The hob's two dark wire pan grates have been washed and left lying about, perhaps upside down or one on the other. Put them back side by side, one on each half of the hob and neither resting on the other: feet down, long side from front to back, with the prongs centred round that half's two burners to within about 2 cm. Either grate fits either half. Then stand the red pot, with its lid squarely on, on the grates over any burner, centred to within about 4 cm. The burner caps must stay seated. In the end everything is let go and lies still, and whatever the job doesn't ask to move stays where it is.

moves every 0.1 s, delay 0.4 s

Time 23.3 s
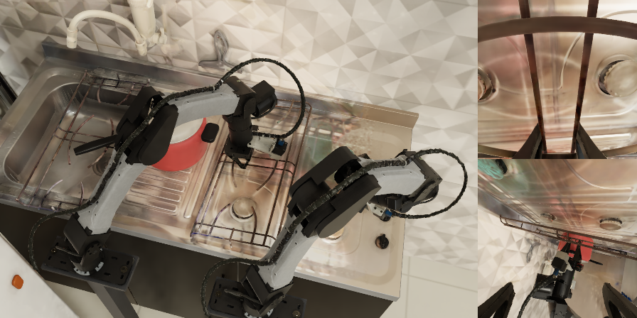C556 R558737398446557561441526424092 L506763426510599492473495404032

R501503492495499500500 L485521513508499512490
R500503493495498500500 L484520512507499512490
R499503493495498500500 L485517513508499512490
R499503493495498500500 L484517512508499512490
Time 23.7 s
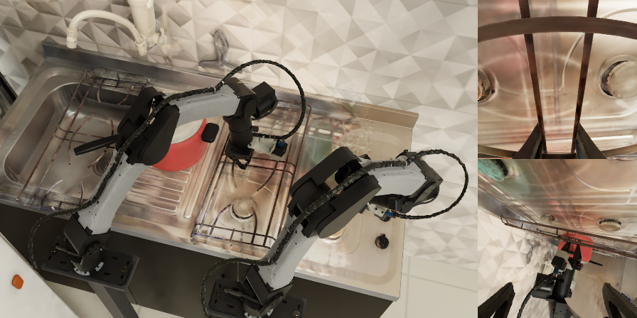C556 R558737397446558561441526424092 L506764427509599493474495404032

R498503492495498500500 L484517512507499512490
R497502493496499501500 L485515512507499511490
R497501494497499501500 L487509511507499509490
R498500496 L490502511507499507490
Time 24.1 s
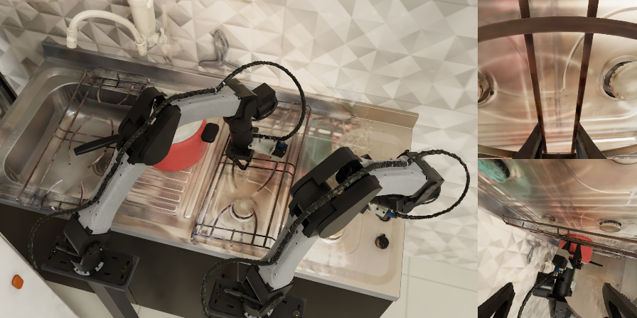C556 R559737397447558561441526424092 L506765427509599493474495404032

R498500498 L494497509506499504490
L496497507504499503490
L497497504503500502490
L499497503
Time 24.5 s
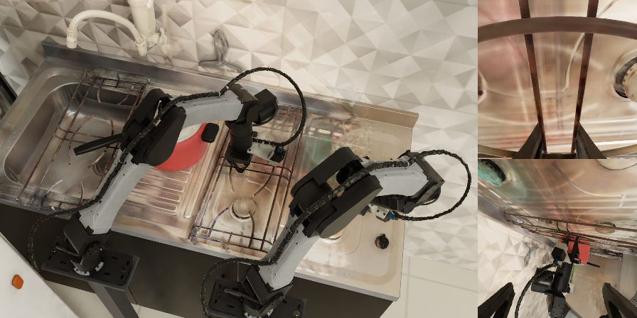C556 R558738396446560559442524422092 L504770428502600495474496404032

L500497501
L501497500
L501497500
L501497500
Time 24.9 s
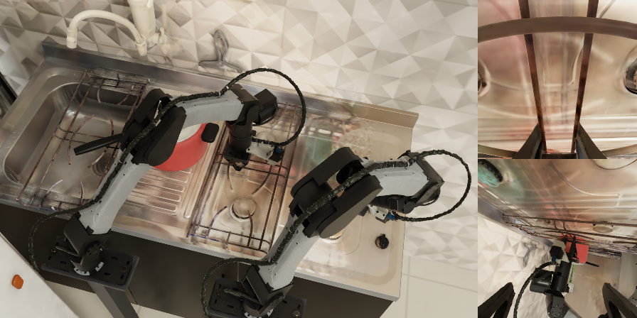C556 R558738395445561558442523422092 L502770430499600499475499403032

L501497500
L501497500
L501498500
L501498500
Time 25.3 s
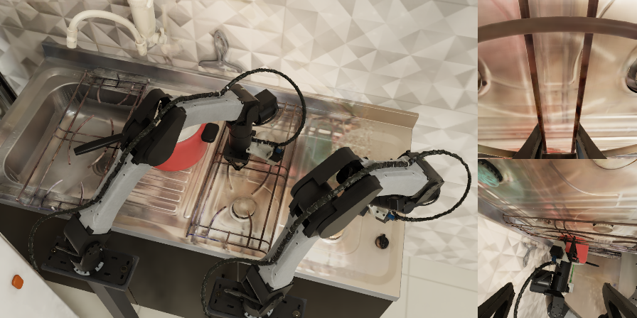C556 R558738395445561558442523422092 L502770430498600500475499403032

L503503500
L505509500
L507514501
L508519501
L507518501
L504516500
L502512500499499500530
L502509501500499499530
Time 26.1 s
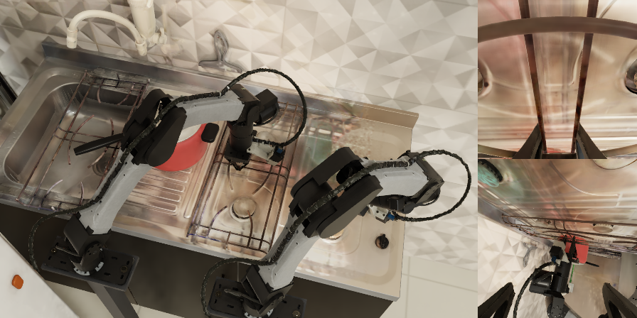C556 R558738395445561558442523422092 L503770430499600500474500403032

L502509501500499499527
L497512498
L494513496498499502500
L493512495497499503500
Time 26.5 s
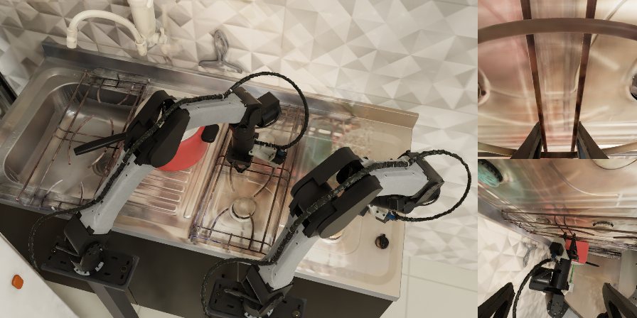C556 R558738395445561558442523422092 L505772430499600501474500404048

L493511495497499503500
L494493497498499503500
L495477497498500503500
L495458497499495501500
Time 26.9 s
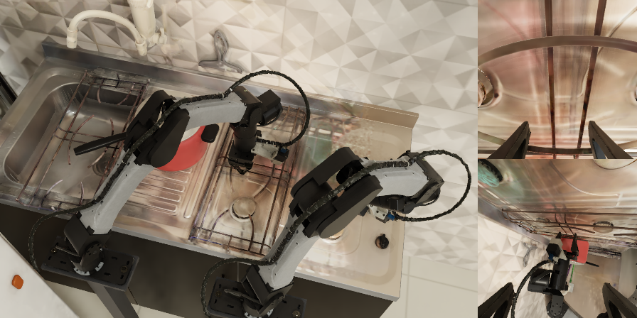C556 R558738395445561558442523422092 L506772431502600502474502403061

L497441499501489498500
L494435497501482496500
L491430496502477495500
L486432495503474494506
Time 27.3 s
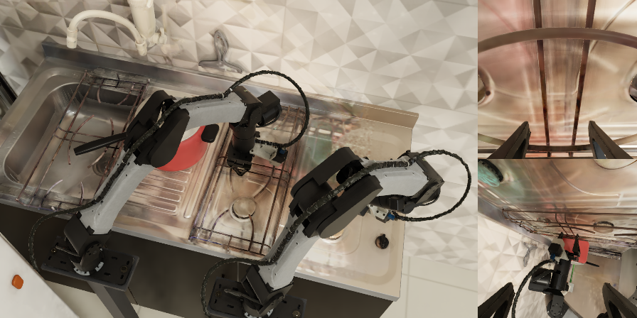C556 R558738395446560558442523422092 L505771430500600500475500403061

L481438494502472495506
L473446494501471495505
L466455494500470497500
L460463495499470498500
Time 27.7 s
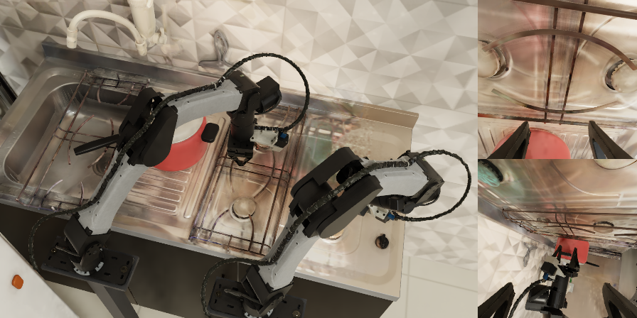C556 R558738395446560558442523422092 L504756429502600501490501401063

L459466498499470498500
L456470499499471498505
L455473500499471498505
L467480499500480498500
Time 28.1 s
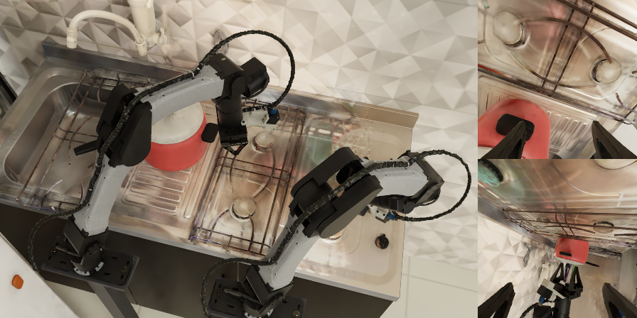C556 R558738395446560558442523422092 L497741427507600504517503402069

L468483500500480498500
L465485500500479498500
L471488500500483499500
L466486503501481499500
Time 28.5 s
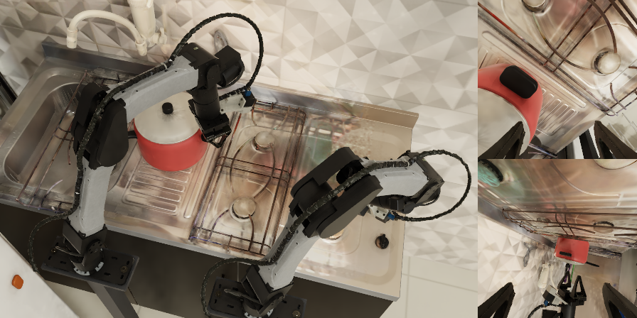C556 R558738395446560558442523422092 L484733428507600504545501411073

L464486503501479498500
L470489500501483499500
L465488503501481499506
L463489502501480499506
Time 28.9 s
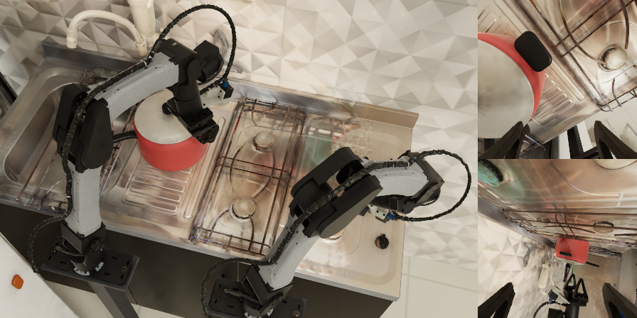C556 R558738395446560558442523422092 L475731428507600503561499421073

L470492500501484499500
L465492501501482499500
L463491502501480499500
L470493501501484499500
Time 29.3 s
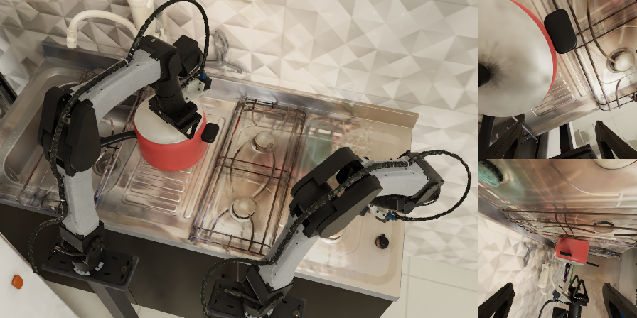C556 R558738395446560558442523422092 L465729428507600504575497434077

L466493502502482500505
L464494501501481500505
L471494500501484500500
L466493502502482500500
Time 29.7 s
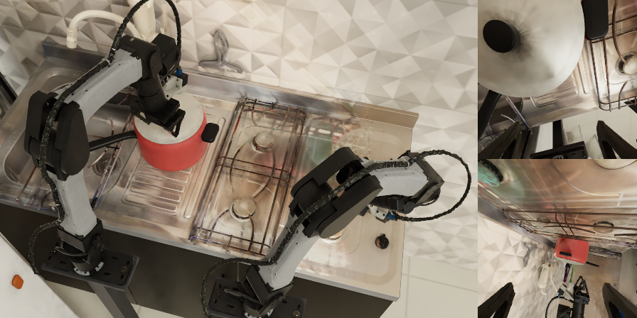C556 R558738395446560558442523422092 L454729429507600503587496450079

L463494500501481500500
L469495499501484500500
L464495500501482500500
L463496499501481501500
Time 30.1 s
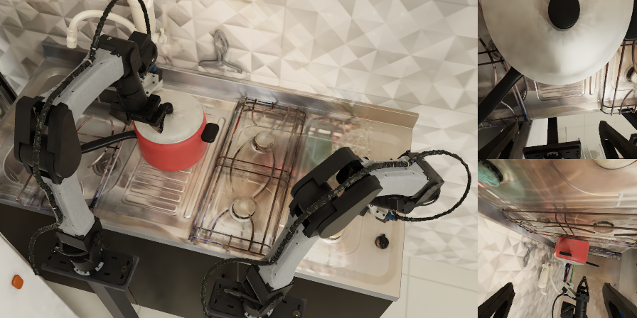C556 R558738395446560558442523422092 L444729430507600504595495468083

L470496498501485501500
L465497499501482501506
L463498499501481501506
L470498499501485501500
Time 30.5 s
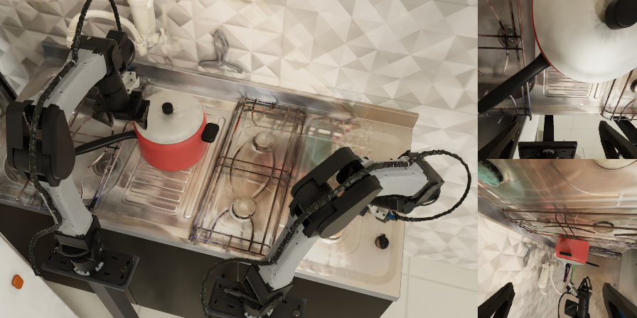C556 R558738395446560558442523422092 L434729430506600504599494486083

L466499501501482501500
L464499502502481501500
L472499501502485501500
L467502503501482501500
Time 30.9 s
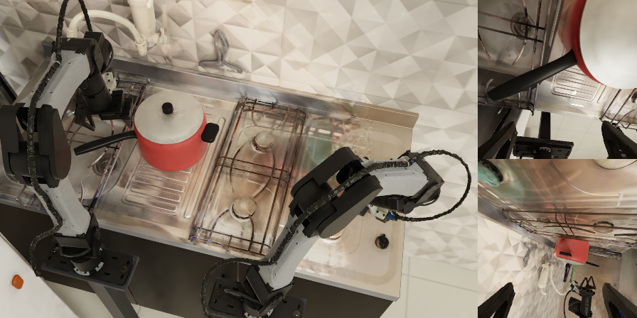C556 R558738395446560558442523422092 L423729430506600503600494506089

L465505506501481501500
L472504505501485501500
L468510508500482501500
L467514510500481500500
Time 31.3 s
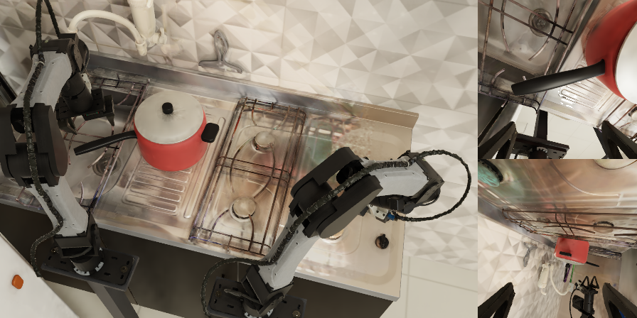C556 R558738395446560558442523422092 L413730430506600504597493525089

L474512509499485500500
L469515511500482500500
L468516514500480500500
L475512513500484500500
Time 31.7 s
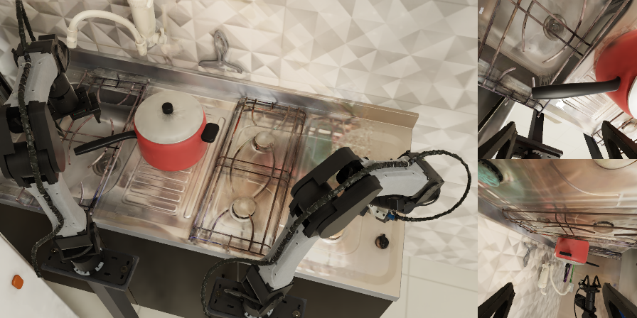C556 R558738395446560558442523422092 L404732431506600506591493542089

L472516517500482501500
L472517522502480501500
L477512520503484502500
L477517521502481502500
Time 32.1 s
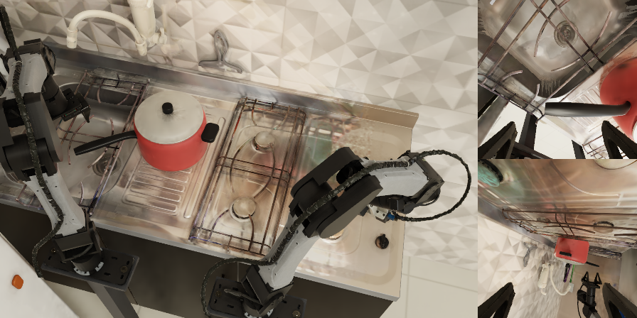C556 R558738395446560558442523422092 L396737434507600505581492558089

L479520525502478502500
L481528530501475502500
L483533532500473502500
L487523525501479502500
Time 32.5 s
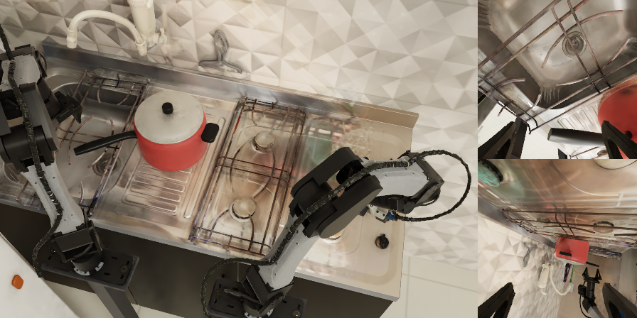C556 R558738395446560558442523422092 L389744437507600504569492572089

L491519525502481503500
L494515523502483504500
L496517523502484504500
L498517520501486503500
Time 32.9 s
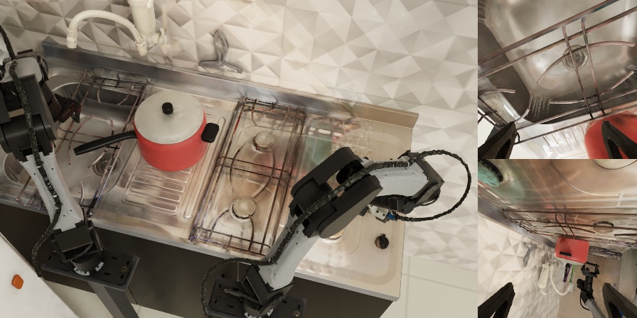C556 R558738395446560558442523422092 L386754444507600503552493585089

L496510515501490503500
L495508513501491504500
L496506512501493504500
L497507511500494504500
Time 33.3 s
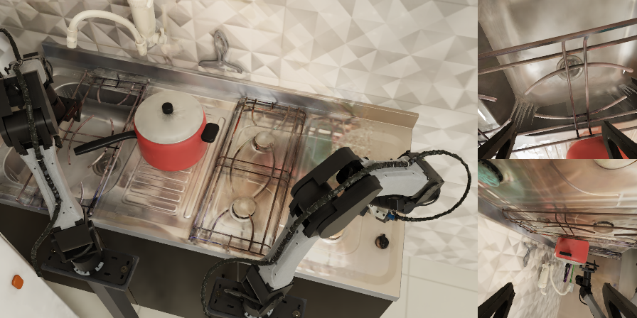C556 R558738395446560558442523422092 L386760449507600505537493593089

L497508510499494504500
L496508510499494504500
L495507509500494505500
L496507509500495505500
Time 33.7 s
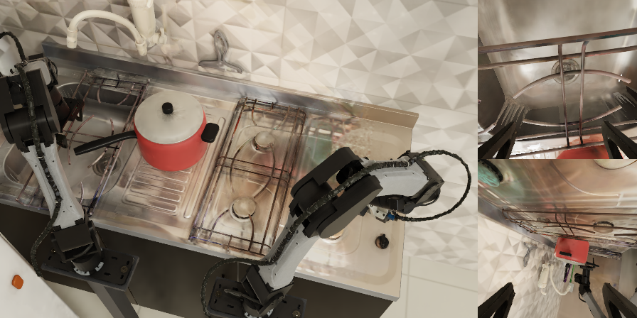C556 R558738395446560558442523422092 L387763451507600506528492596089

L495505507500496504500
L495504505499498504500
L494503503499499504500
L493501503499500504500
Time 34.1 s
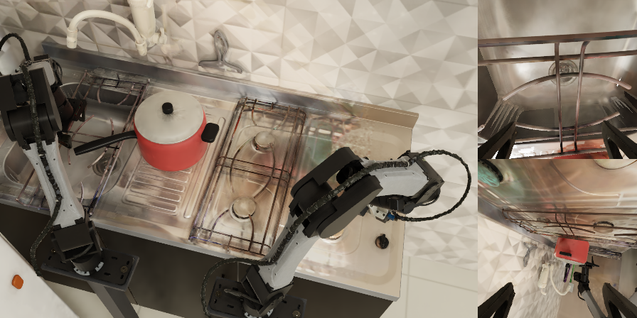C556 R558738395446560558442523422092 L388765453506600506523493597089

L493501503499500504500
L493501503499500504500
L495501502499500503500
L497500500
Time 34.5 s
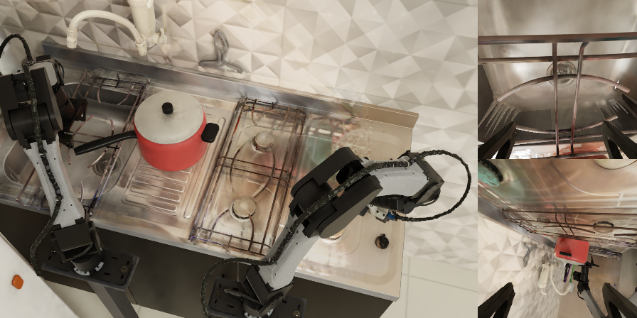C556 R558738395446560558442523422092 L388766454506600506521493598089

hold
hold
hold
hold
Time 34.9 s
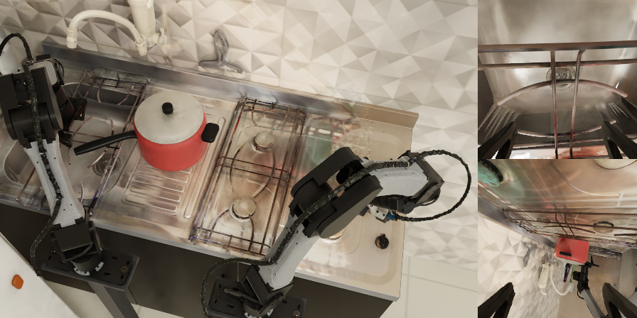C556 R558738395446560558442523422092 L387767455503600506521494598089

hold
L502509501498500500494
L503518503497500501494
L505526505496500501486
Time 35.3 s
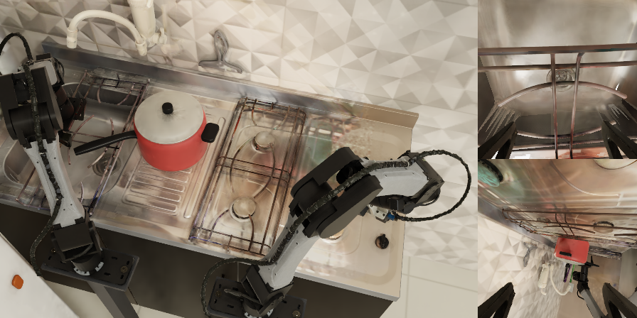C556 R558738395446560558442523422092 L386767455502600506521494598089

L505528506496500501489
L503526509497499502483
L501524510498499502489
L500516508500499502494
L499508505
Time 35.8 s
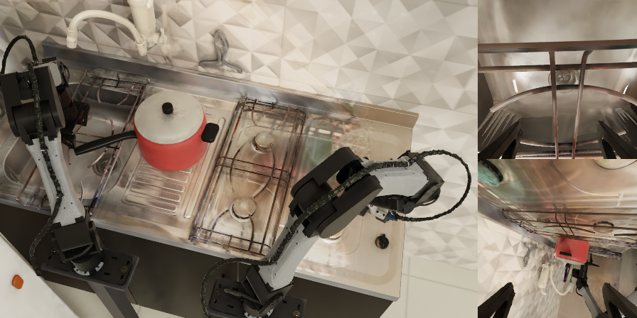C556 R558738395446560558442523422092 L388772455502600501522499598076

L498501503
L497499503
L498499502501499501460
L498499502501499500460
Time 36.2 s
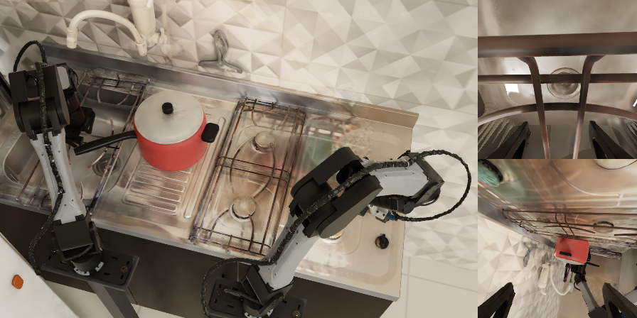C556 R558738395446560558442523422092 L389780457501600497522503598062

L498499502501499500460
L499499502501500500468
L499500502501500500468
L499500502501500500468
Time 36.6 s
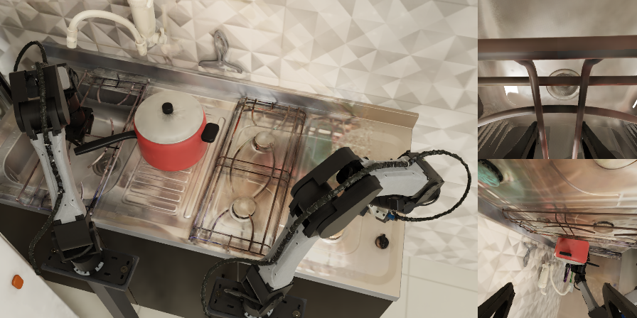C556 R558738395446560558442523422092 L389780457501600497521502598038

L499490501
L498480501
L492473497
L486465493
L488467494
L490468497
L495468501503502501490
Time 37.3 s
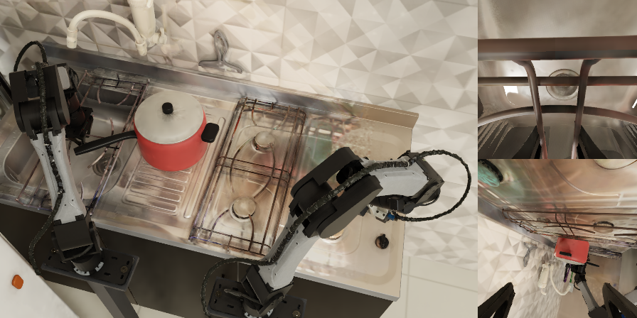C556 R558738395446560558442523422092 L389780457501600497521503598033

L499469504504502501490
L500470505505502500490
L500470505505502500490
L500472505505502500490
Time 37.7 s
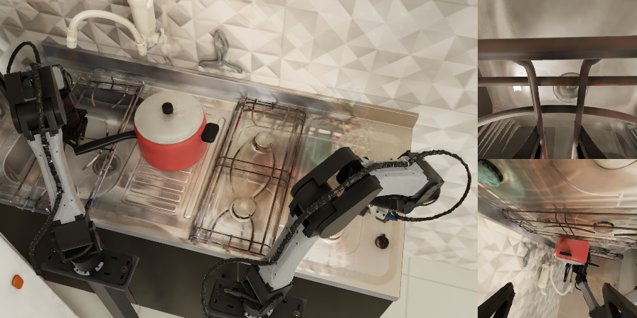C556 R558738395446560558442523422092 L386779454501600494519506598033

L501479506504502500490
L501489504
L501499501
L501504498
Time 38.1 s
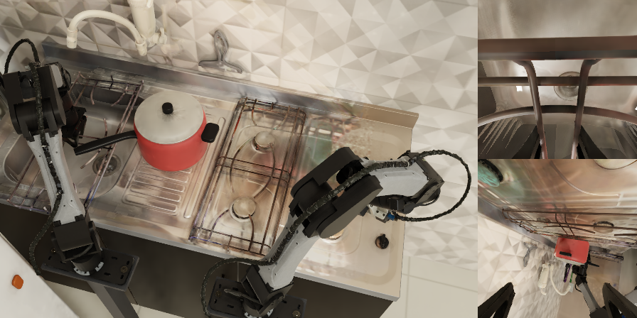C556 R558738395446560558442523422092 L386776454500600495520505598033

L502505498
L501504499
L501504499
L486503502501502500490
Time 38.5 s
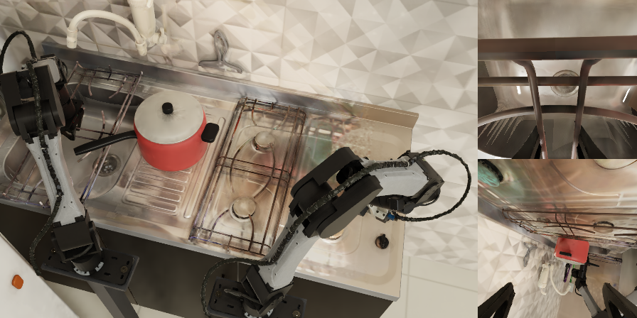C556 R558738395446560558442523422092 L385770456499600499522502598033

L472501505501505501490
L459497506503508501490
L450494508503509502490
L458499505502509501490
L464497501501511500490
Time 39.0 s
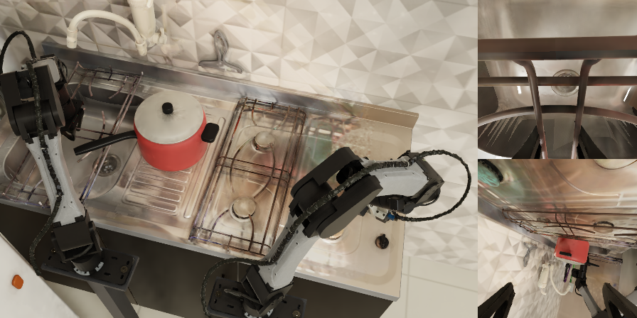C556 R558738395446560558442523422092 L385770456500600499523501597033

L469493498501513498490
L474492497501513497490
L481482497503515495490
L487475494505516494490
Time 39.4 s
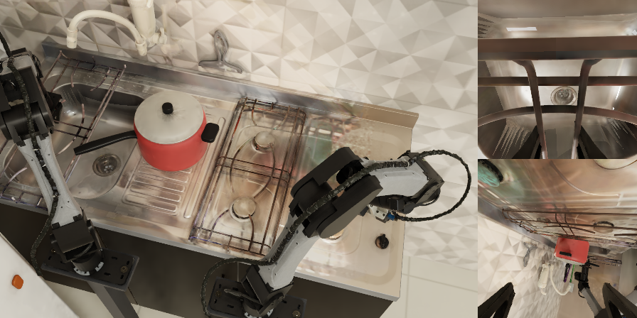C556 R558738395446560558442523422092 L369765458498600505528495596033

L493470492505516493490
L505465490506518492490
L514456489508519493490
L520453490510518493490
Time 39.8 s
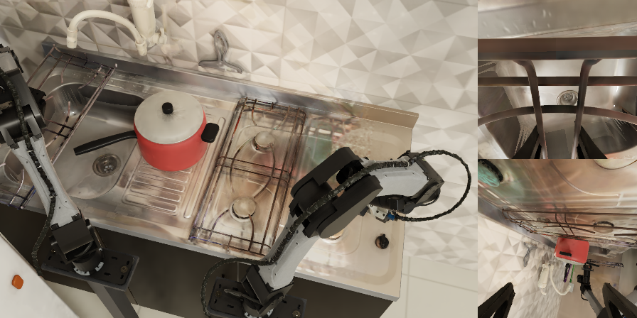C556 R558738395446560558442523422092 L361759457500600508539492592033

L527454487510520493490
L532462482508521492490
L530476481505518492490
L531486477503521492490
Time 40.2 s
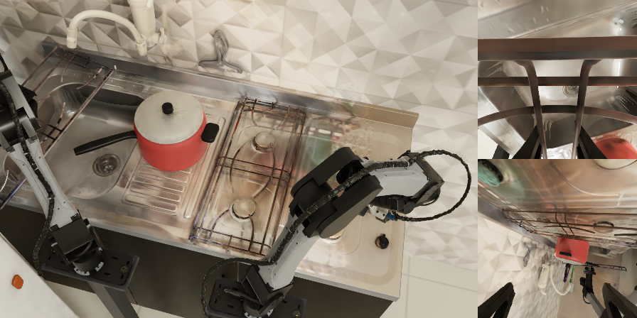C556 R558738395446560558442523422092 L361752453509599510552487585033

L531491476503523493490
L532494474503526494490
L531494475503528494490
L532495477504529495490
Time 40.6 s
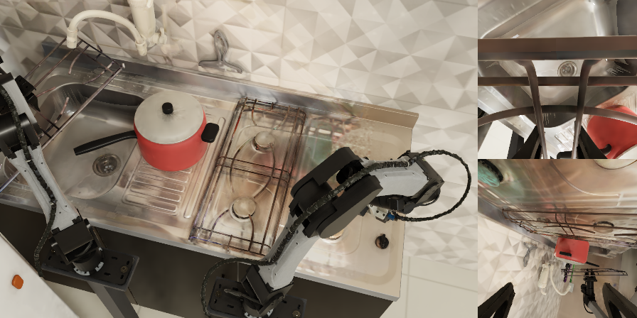C556 R558738395446560558442523422092 L369740448516598515566478572033

L534496478504530496490
L541494479505530496490
L547490481506529497490
L536491488505521497490
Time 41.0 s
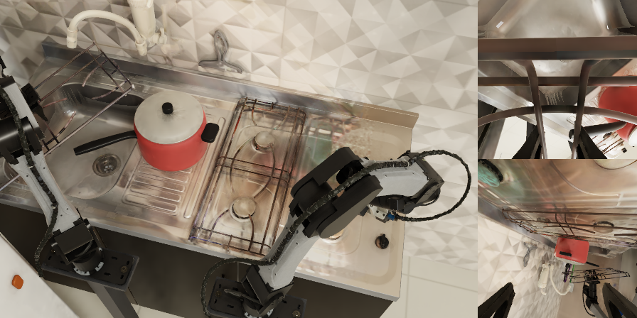C556 R558738395446560558442523422092 L376739440523597510580475555033

L536490489506518497490
L537490490506517497490
L537493489505516497490
L541489491506517498490
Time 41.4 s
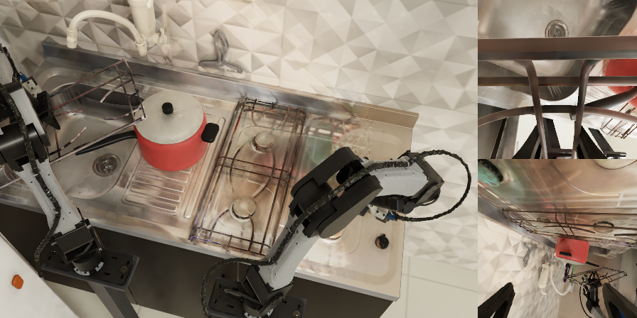C556 R558738395446560558442523422092 L386737433525597507592474529033

L544489492506517498490
L542490491505516498490
L543490490505516497490
L543490490505516497490
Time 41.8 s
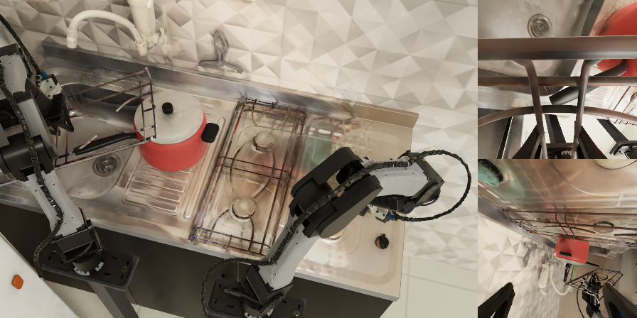C556 R558738395446560558442523422092 L396733430526596507596474510033

L541492490505516497490
L543491489505516496490
L544490490505517496490
L540491491504515496490
